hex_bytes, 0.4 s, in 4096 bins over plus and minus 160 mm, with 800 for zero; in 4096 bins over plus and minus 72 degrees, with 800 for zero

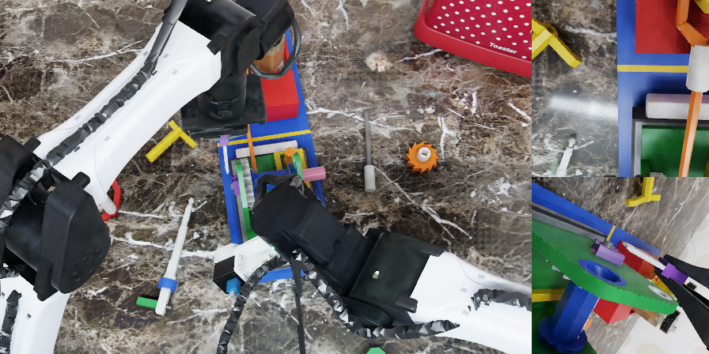R 5 710 252, -35 63 69, -53 -74 41, 31. L -63 743 350, -6 100 0, 99 6 15, 11. Camera 853, -1 93 36, 100 1 0

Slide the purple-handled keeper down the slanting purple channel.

7FF7FB803800800800AC77D67F480B801806800FFF
